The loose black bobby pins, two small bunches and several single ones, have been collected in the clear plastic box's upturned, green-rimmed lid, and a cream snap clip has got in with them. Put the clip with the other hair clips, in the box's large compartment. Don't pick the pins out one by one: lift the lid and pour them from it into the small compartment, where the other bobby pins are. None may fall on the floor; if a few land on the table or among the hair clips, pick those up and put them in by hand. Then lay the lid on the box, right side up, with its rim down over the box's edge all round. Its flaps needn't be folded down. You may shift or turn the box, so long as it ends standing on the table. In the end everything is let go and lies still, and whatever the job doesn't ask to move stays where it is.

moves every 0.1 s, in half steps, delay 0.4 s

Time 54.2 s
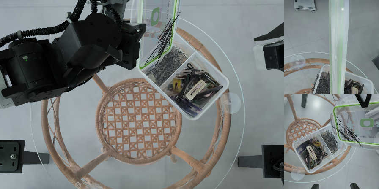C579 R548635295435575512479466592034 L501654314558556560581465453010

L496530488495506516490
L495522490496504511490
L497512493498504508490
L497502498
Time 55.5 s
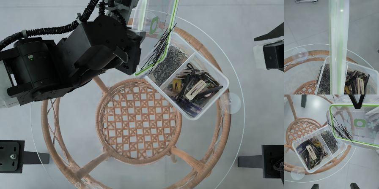C579 R549635295435575513479466592034 L501658311555562555582471451010

L511504521499518537490
L516502524501518533490
L515502521503518530490
L510508511504516524490
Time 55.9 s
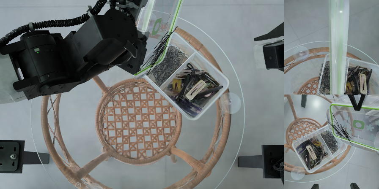C579 R549635295435575513479466592034 L503658311552568552581479445010

L506510506506516520490
L502514501508516519490
L504514498509516517490
L503514495509516517490
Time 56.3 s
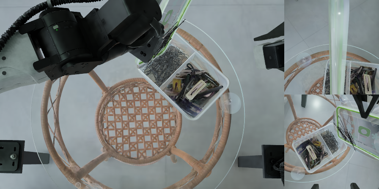C579 R549635295435575513479466592034 L509654315549572549578490438010

L503514495509516517490
L504514493510516515490
L506512490510518515490
L507514485510518515490
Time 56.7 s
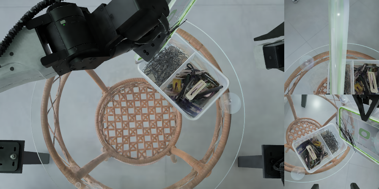C579 R549635295435575513479466592034 L510655316548574548573498431010

L508512486511518516490
L508512486511516516490
L508512486512516514490
L507512488512516514490
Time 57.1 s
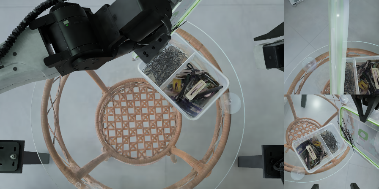C579 R549635295435575513479466592034 L511655315547574547567505426010

L505512491514516515490
L505514491515516518490
L506512490516518519490
L508512486518518520490
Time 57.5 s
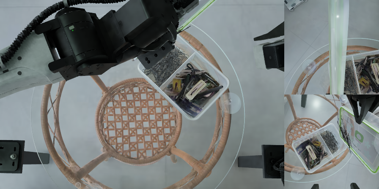C579 R548635295435575513479466592034 L513656312548575546559512420010

L506510487518518520490
L501510491514514515490
L499512495512510514490
L499512495512510514490
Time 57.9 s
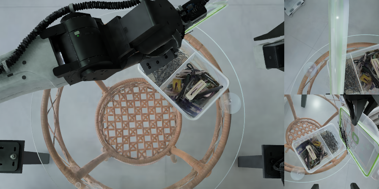C579 R548635295435575513479466592034 L515656310549575545549519415010

L501512491511510513490
L502514489509508512490
L501516491507506511490
L498516496506502509490
